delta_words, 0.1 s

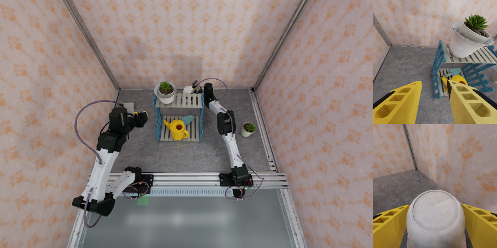R 16 897 814, -84 17 52, 53 5 84, 89. L -246 657 437, 19 49 85, 97 -20 -10, 44. Camera 985, 0 87 50, 100 1 0

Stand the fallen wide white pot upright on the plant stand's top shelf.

R right 21 up 41 near 6 tipnear 1 ccw 1 tipleft 1 close 11 L right 20 up 38 away 13 tipaway 5 tipright 5 close 1
